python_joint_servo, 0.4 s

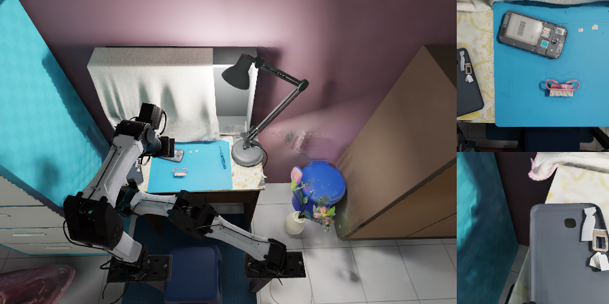R joints 70 157 130 -19 41 36, 327 340 27, 79 27 -55, 30 -95 -3, 1. L joints -12 89 85 -65 -5 -12, 347 170 210, 37 1 -93, 1 -100 -1, 85. Camera -168 -46 977, 55 -3 -83, -3 -100 2
right.servo_j([1.220, 2.747, 2.267, -0.331, 0.708, 0.635])
right.gripper.move(0.001)
left.servo_j([-0.214, 1.548, 1.477, -1.128, -0.086, -0.211])
left.gripper.move(0.085)

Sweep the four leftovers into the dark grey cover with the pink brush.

right.servo_j([1.223, 2.773, 2.302, -0.339, 0.774, 0.650])
right.gripper.move(0.000)
left.servo_j([-0.210, 1.542, 1.482, -1.135, -0.077, -0.203])
left.gripper.move(0.086)
